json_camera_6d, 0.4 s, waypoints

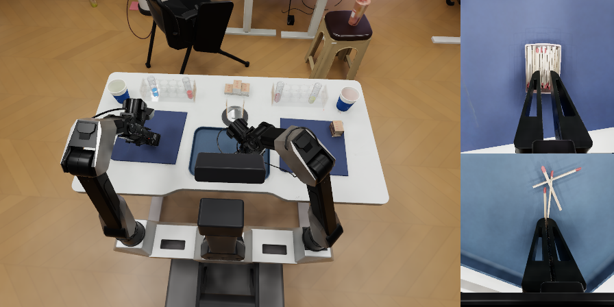R 56 20 1000, -11 26 96, 90 -38 21, 2. L -305 -56 1019, 11 6 99, 97 23 -12, 9. Camera 909, 1 -47 -88
{"right": {"position": [0.056, 0.020, 1.000], "rotation": [-0.416, -0.888, 0.194, 0.902, -0.377, 0.210], "gripper": 0.002}, "left": {"position": [-0.305, -0.056, 1.019], "rotation": [0.234, -0.972, 0.037, 0.966, 0.228, -0.119], "gripper": 0.009}}

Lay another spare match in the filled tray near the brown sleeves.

{"right": {"position": [0.056, 0.019, 0.990], "rotation": [-0.423, -0.884, 0.199, 0.898, -0.381, 0.218], "gripper": 0.000}, "left": {"position": [-0.304, -0.060, 1.008], "rotation": [0.237, -0.970, 0.047, 0.966, 0.230, -0.120], "gripper": 0.007}}
